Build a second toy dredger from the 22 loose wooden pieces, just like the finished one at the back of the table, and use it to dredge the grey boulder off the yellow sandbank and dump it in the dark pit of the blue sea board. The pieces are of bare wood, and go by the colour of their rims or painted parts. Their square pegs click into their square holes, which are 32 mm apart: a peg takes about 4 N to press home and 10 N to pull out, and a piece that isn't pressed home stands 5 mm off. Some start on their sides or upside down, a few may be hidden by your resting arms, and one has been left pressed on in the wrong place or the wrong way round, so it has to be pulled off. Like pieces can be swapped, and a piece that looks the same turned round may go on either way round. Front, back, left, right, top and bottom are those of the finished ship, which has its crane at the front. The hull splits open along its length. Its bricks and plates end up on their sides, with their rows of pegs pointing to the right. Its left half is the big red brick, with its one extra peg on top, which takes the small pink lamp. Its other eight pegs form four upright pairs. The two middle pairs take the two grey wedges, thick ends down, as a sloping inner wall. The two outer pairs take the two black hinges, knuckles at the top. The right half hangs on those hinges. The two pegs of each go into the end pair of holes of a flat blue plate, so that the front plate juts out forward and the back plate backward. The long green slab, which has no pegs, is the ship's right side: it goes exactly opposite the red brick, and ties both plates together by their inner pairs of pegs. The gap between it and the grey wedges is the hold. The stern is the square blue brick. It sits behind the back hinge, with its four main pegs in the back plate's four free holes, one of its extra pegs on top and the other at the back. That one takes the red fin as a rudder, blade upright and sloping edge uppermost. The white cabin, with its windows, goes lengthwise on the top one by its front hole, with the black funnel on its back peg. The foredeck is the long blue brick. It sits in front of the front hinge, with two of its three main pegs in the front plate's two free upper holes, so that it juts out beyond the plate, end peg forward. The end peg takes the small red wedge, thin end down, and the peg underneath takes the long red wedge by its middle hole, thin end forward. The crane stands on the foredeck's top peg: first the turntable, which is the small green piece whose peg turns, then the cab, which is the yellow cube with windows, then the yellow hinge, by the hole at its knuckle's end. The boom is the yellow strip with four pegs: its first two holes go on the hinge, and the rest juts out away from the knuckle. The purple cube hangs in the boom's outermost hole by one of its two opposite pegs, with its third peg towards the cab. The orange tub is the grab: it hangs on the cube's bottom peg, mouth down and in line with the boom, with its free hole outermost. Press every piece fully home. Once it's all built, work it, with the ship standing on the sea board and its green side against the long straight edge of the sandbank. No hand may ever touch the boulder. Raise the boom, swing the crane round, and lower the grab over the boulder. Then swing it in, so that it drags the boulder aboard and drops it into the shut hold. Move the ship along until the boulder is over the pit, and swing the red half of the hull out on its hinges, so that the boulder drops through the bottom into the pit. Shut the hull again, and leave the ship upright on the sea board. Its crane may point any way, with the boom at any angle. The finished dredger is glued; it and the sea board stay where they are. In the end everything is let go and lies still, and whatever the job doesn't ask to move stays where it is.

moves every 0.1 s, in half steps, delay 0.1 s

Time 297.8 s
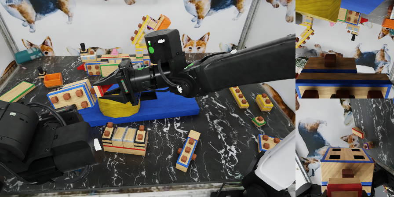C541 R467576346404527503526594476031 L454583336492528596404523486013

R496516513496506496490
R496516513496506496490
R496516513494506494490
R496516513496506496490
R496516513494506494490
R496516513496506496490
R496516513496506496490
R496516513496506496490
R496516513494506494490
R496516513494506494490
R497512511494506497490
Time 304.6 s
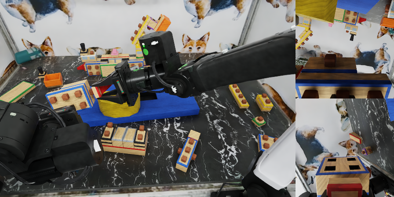C541 R466579349405530507527592472031 L453583336492529595403521485013

R514494494 L506498500
R511498494 L506498500
R511498494 L504498501
R511498494 L504498501
R511498494 L504498501
R511498494
R511498494
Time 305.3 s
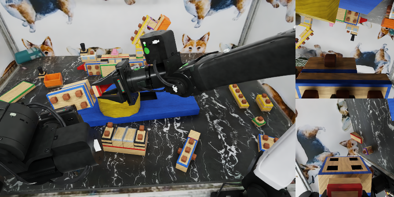C541 R466578349405530507527592472031 L453583336492529596403522486013

R510498496
R508502497
R504506499
R504508499
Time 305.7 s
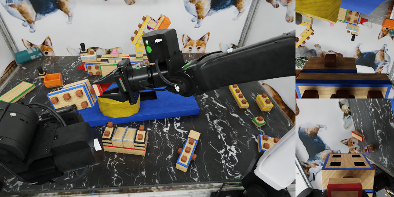C541 R466577348404529506526593473031 L454583336492528596404523486013

R504508499
R504508499
R503506500
R503506500
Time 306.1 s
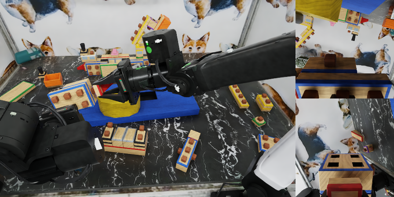C541 R466577348404529505526593473031 L454583337492528596404523486013

R503506500
R503506500
R503506500
R503506500
R503504500
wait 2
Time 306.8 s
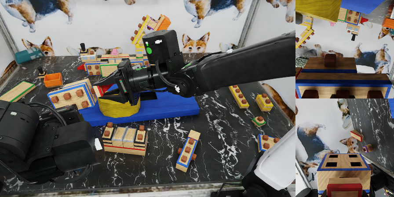C541 R467578348404529506527593473031 L454583336492529596404522486013

hold
R503502503
R506502503
R506502503
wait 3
